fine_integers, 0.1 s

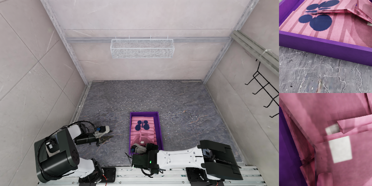R 143 1 38, 64 -3 -77, 74 -21 63, 12. L 206 245 86, 30 -86 -41, -95 -31 -6, 30. Camera -51 68 801, 64 0 -77, -1 -100 0
14345,54,3768,20256,16159,7129,1174,20579,24534,8608,17746,-13441,12078,2987

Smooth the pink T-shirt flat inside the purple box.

14326,120,3842,20314,16207,7135,676,20578,24533,8609,17731,-13422,12094,3050
